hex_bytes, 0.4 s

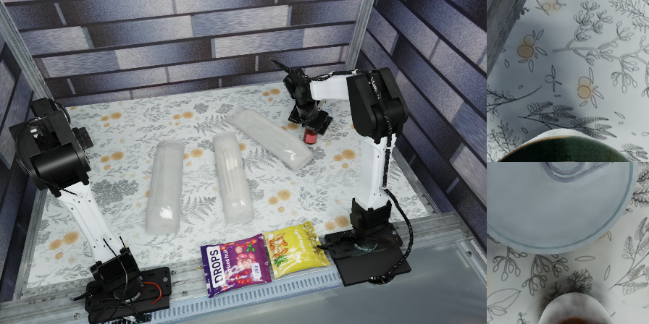R 230 785 827, 28 88 39, 82 0 -58, 81. L -534 775 711, -32 80 50, 85 0 53, 94. Camera 851, 0 76 65, 100 0 0

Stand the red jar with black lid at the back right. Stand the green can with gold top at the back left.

8008068087FA807800A177FA8007FE7FE7F37F871E
